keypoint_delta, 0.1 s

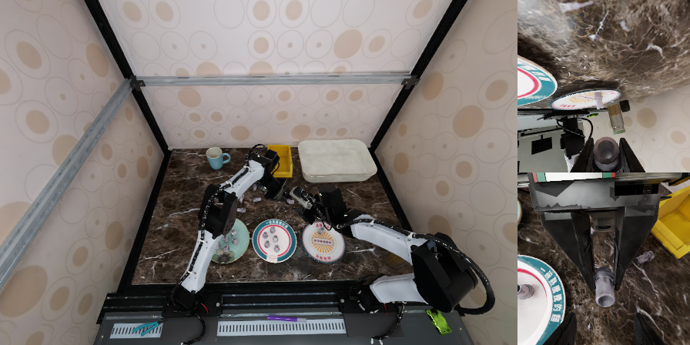R 155 757 436, -57 61 56, 58 -19 79, 49. L 121 772 464, 66 70 -28, 56 -20 80, 22. Camera 877, 0 78 62, 100 0 0

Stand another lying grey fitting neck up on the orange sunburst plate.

R499494502497492508491490501 L504494494498498490509494507
